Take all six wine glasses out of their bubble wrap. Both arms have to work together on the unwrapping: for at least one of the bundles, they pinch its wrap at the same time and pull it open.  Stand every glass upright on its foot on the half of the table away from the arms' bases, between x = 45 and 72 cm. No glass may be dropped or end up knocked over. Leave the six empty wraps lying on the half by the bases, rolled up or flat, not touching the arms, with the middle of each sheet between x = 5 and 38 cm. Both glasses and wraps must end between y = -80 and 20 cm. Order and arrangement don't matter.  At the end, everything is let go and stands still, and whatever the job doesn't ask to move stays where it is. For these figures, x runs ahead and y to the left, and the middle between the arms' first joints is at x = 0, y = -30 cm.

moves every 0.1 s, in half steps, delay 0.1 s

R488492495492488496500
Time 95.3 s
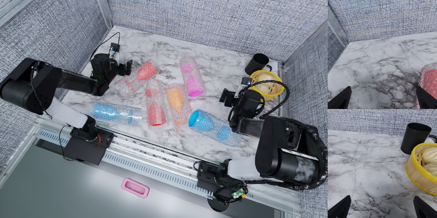C563 R588655355521542588597497478093 L448645398523529593595514472093

R474484490484474490500
R462472485479462486500
R457460484478456484500
R455466477474454485500
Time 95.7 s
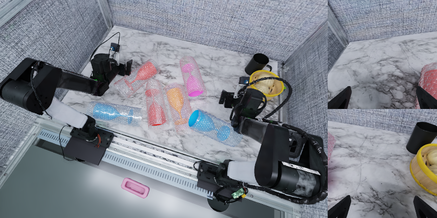C563 R584653353514547587599492489093 L448645398523529593595514472093

R451480465468452485500
R448486456466452486500
R447486452466450486500
R447480448467450488500
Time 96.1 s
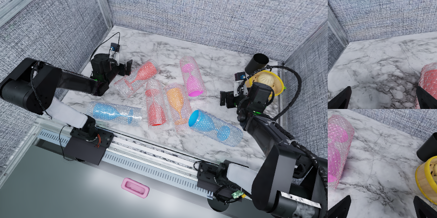C563 R578647349500557582598484511093 L448645398523529593595514472093

R449478445467450488500
R451472444467450488500
R451470440467450490500
R453468438467450490500
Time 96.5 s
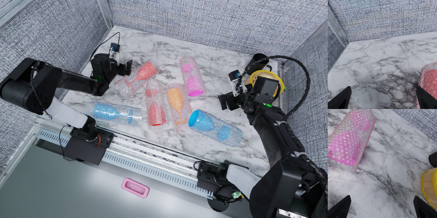C563 R572643344488568572591479535093 L448645398523529593595514472093

R453466433467450490500
R453464431467448490500
R454464429466448492500
R450472424464448493500
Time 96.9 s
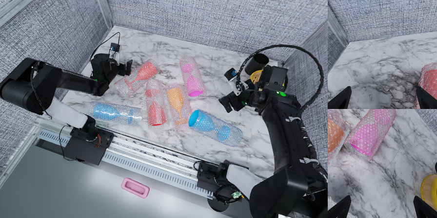C563 R569636337480578559580478556093 L448645398523529593595514472093

R446482418462448493500
R440490412460448494500
R439490408462448493500
R443496409464452493500
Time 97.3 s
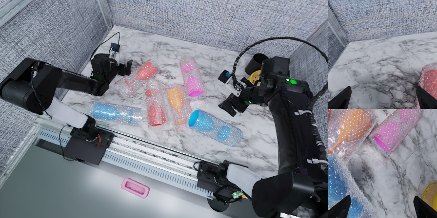C563 R562631329473586542563483576093 L448645398523529593595514472093

R452500415466458492500
R461504424470466493500
R474502445478478497500
R481500454482482497500
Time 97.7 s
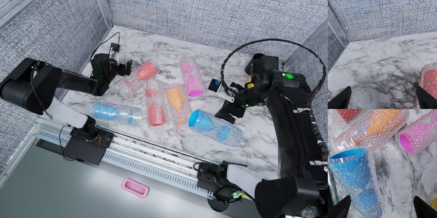C563 R555632319469592525546491588093 L448645398523529593595514472093

R482498457484484497500
R481496460484482497500
R481496462486484496500
R485494465487486498500
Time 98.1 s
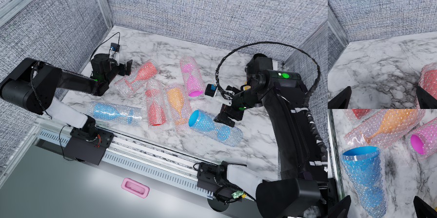C563 R553632315470594518539495592093 L448645398523529593595514472093

R485496467487488498500
R485496467489488497500
R486494469489488497500
R489494472491492499500
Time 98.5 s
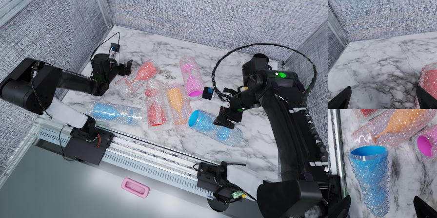C563 R551633313470595514534497594093 L448645398523529593595514472093

R495494477492494501500
R496492480494496500500
R496492480494496500500
R496492480494498500500
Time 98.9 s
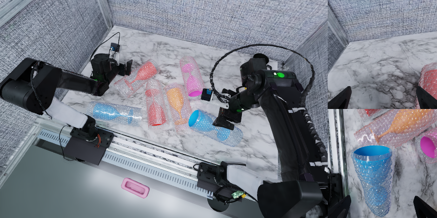C563 R551633312471595512532498595093 L448645398523529593595514472093

R494492481494498502500
R494492483494498502500
R494492483494498502500
R494492483494498502500
R494492483494498502500
R494492483494498502500
R495492485
R494494489
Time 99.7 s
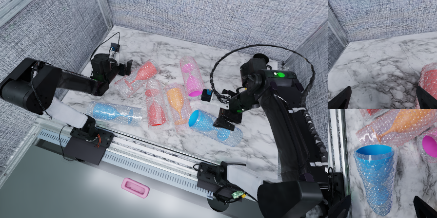C563 R551633310471595511532499595093 L448645398523529593595514472093

R496496493
R497496497
R497496499
R496496501
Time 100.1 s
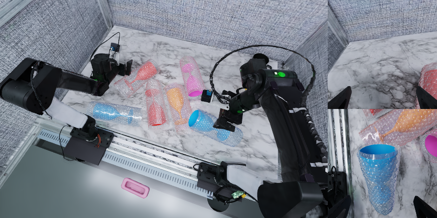C563 R551632309471595509532501595093 L448645398523529593595514472093

R496498501
R496498501
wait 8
R493522498
R487544494
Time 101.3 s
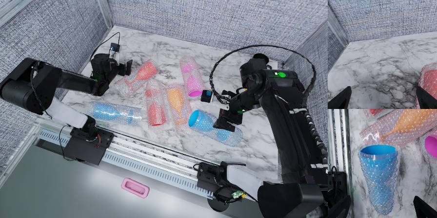C563 R550632309471595509531500595093 L448645398523529593595514472093

R483562493
R482566497
R485560507
R487556513
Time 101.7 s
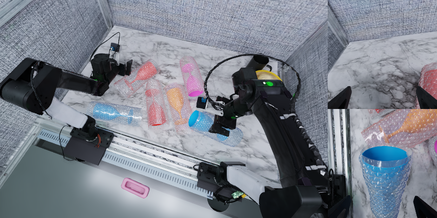C563 R547640307470595508529501596093 L448645398523529593595514472093

R488552514
R488552514
R487552513
R489552512
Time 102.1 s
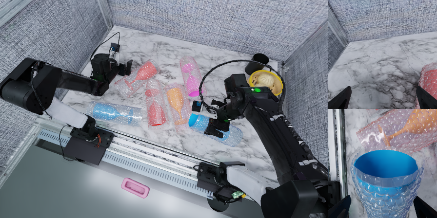C563 R545647308470595509529500596093 L448645398523529593595514472093

R493542511
R496536508
R499526504
R503522501
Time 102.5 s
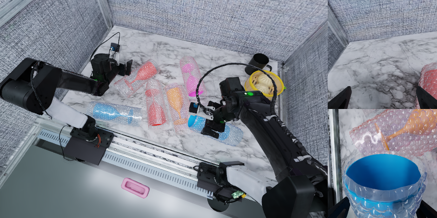C563 R543652309469595511530499595093 L448645398523529593595514472093

R503520497496502499495
R503518497496502499495
R503518497496502499495
R504518494494502500495
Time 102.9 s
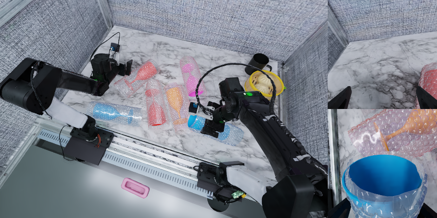C563 R543652309469594511530499595089 L448645398523529593595514472093

R504518494494502500495
R504518494494502500495
R504518494494502500508
R504518494494502500500
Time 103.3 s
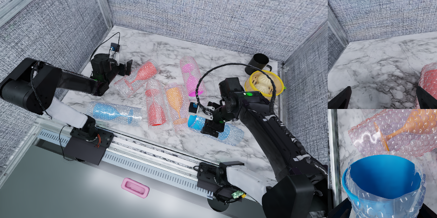C563 R543652309469594511530499595086 L448645398523529593595514472093

R503516495
R504514494
R505506496
R503502497
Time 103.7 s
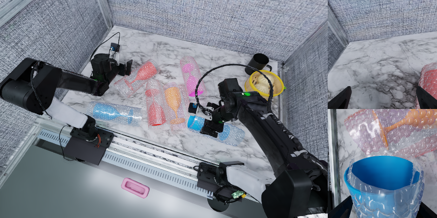C563 R543654309468594510530500595086 L448645398523529593595514472093

R503502497
R503500497
R503500497
R503500497
R503500497
R503500497
R503500497
R503500497
R503500497
R503500497
R509482495
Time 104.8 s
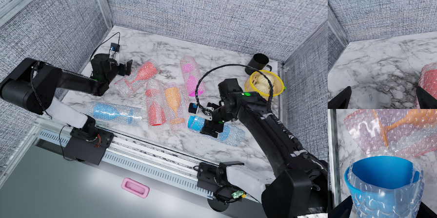C563 R543654309469594509530501595086 L448645398523529593595514472093

R513464496
R518446496
R516430503506498498500
R520438508507506496500
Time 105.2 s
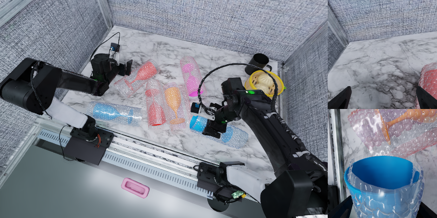C563 R545651308469595507532504595086 L448645398523529593595514472093

R523452507504516494500
R530470514501530491500
R534478521499540490500
R537482530500548487500
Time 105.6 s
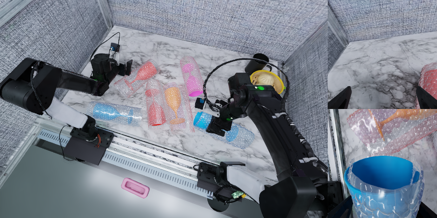C563 R548646308472595509540504592086 L448645398523529593595514472093

R538484534500552487500
R539488538498554486500
R541488542498556486500
R542488545500556485500
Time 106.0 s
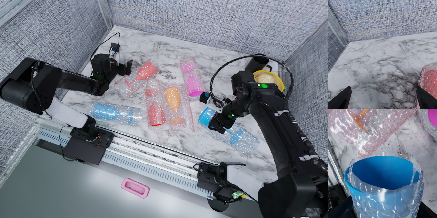C563 R553646311479597510561505579086 L448645398523529593595514472093

R542490547500558487500
R542492547500558487500
R541492550500556487500
R542492552500556487500
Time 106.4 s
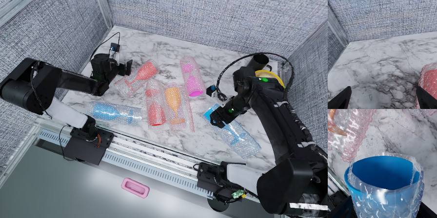C563 R559647315487599508580505560086 L448645398523529593595514472093

R542494552500556487500
R542494552500558487500
R539496550499556490500
R537496551499556490500
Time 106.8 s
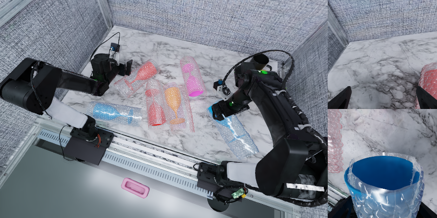C563 R564649319493600505593504537086 L448645398523529593595514472093

R536496547499556490500
R532496542497556490500
R531498538496558493500
R529498531494558494500
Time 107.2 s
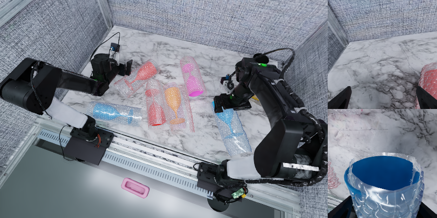C563 R568650325496600501599504511086 L448645398523529593595514472093

R529500524494558494500
R524502515492556496500
R522502510492556496500
R522506503492556496500
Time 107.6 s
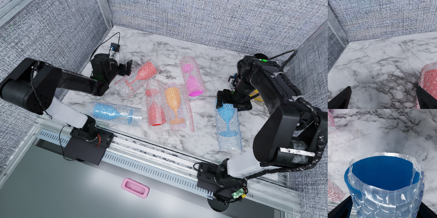C563 R572652327497600496599503483086 L448645398523529593595514472093

R520508498493556498500
R518510492493554498500
R515512489494550500500
R510514486492540501500
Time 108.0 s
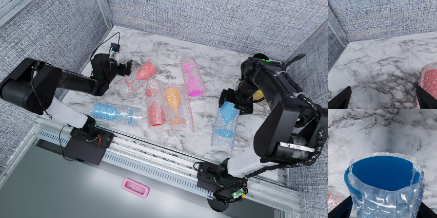C563 R575654326496600493591501458086 L448645398523529593595514472093

R504514486492534502500
R503512489494528502500
R503512489494526502500
R505512488496524501500
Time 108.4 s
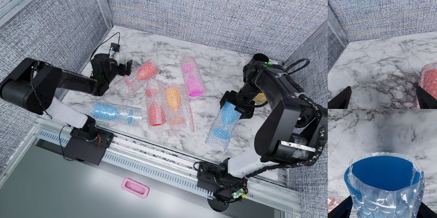C563 R576656323493599490582500443086 L448645398523529593595514472093

R505512490496522501500
R503508497498516501500
R501502504502510499500
R501500508504506499500
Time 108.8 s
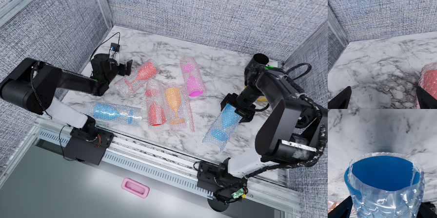C563 R577658321491599488576499435086 L448645398523529593595514472093

R502500506
R502500506
R502498506
R502498508
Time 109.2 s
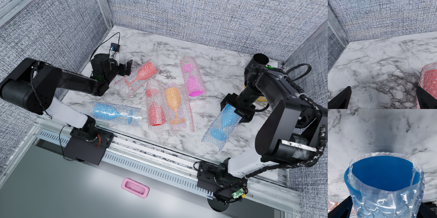C563 R576658321491599488575499434086 L448645398523529593595514472093

R502498508
R502498508
R502496508
R502496508
R502496506
R502496506
R502496506
R502496506
R502496506
R502496506
R502496506
R501496504
R501496504
R501496504
R501496504
R501496504
R501496504
R503496503
R501508502 L525488488499502498500
R500520500 L550474478501504497500
R497532497 L567460468503504495500
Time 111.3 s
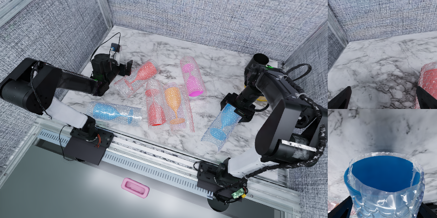C563 R577658322491599489575500434086 L450645397524530592595514471093

R496530493 L544460482503498495500
R498526492 L538464481502494493500
R499522496 L542468474500494494500
R498524494 L557468461500496494500
